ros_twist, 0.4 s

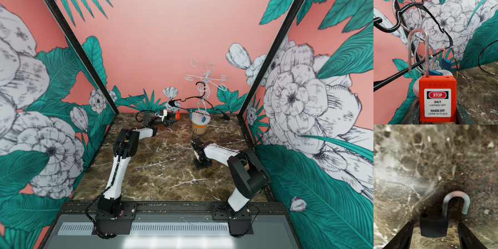R 235 -165 13, -2 -1 -100, 33 -94 0, 55. L 512 4 192, 4 -98 18, -95 -10 -30, 39. Camera -52 -61 799, 64 -1 -77, 0 -100 1

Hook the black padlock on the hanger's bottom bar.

right_twist: {linear: {x: 0.000, y: 0.000, z: 0.002}, angular: {x: -0.01, y: 0.01, z: 0.00}}
right_gripper: {position: 0.015}
left_twist: {linear: {x: 0.001, y: 0.000, z: -0.002}, angular: {x: 0.00, y: 0.02, z: 0.00}}
left_gripper: {position: 0.000}
